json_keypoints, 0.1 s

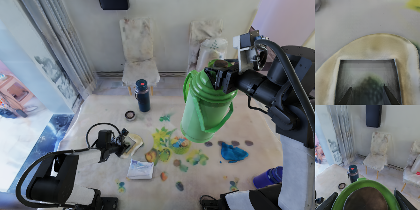R 316 -182 569, 87 47 -17, 48 -88 0, 73. L 311 209 14, 53 -42 -74, -63 -78 -1, 39. Camera -63 -13 843, 63 3 -77, 2 -100 -2
{"right": {"points": [212.1, -238.3, 589.9, 293.8, -141.2, 569.0, 338.1, -222.5, 569.1]}, "left": {"points": [247.3, 259.3, 102.7, 292.4, 186.3, 13.8, 329.2, 232.2, 14.3]}}

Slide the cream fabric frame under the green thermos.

{"right": {"points": [212.4, -238.5, 589.6, 303.8, -159.3, 568.9, 328.6, -204.7, 568.9]}, "left": {"points": [241.6, 263.2, 98.9, 285.6, 189.9, 9.2, 323.5, 238.9, 9.1]}}
